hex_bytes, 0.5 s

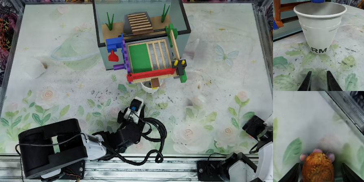R 452 830 150, 30 88 38, 77 1 -64, 72. L 0 806 233, 39 37 84, 91 0 -42, 28. Camera 844, -1 94 34, 100 2 0

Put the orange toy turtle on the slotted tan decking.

8058058008008008003FE800800800800800800B52
